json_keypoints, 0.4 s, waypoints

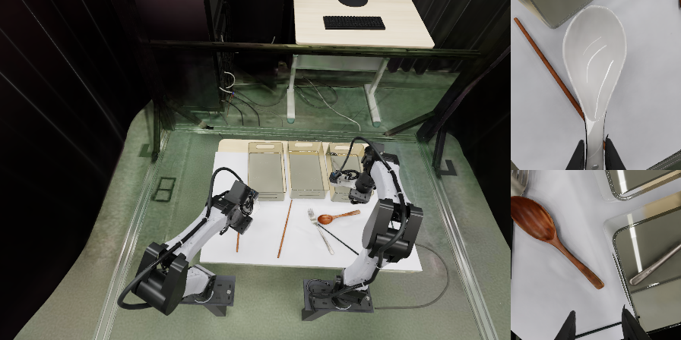R 328 -302 111, 6 1 -100, 93 -37 6, 39. L 223 114 81, 24 -18 -95, -56 -83 1, 16. Camera -154 48 981, 56 2 -83, 4 -100 0
{"right": {"points": [320.0, -303.0, 230.9, 300.5, -290.8, 109.5, 354.8, -312.3, 112.7]}, "left": {"points": [194.2, 134.7, 195.2, 213.2, 98.8, 80.9, 233.0, 128.4, 80.5]}}

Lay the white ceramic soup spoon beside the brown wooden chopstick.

{"right": {"points": [302.8, -282.5, 193.8, 273.4, -288.0, 73.8, 332.0, -277.9, 73.7]}, "left": {"points": [188.8, 195.5, 182.9, 220.6, 182.7, 67.4, 221.9, 202.7, 67.3]}}
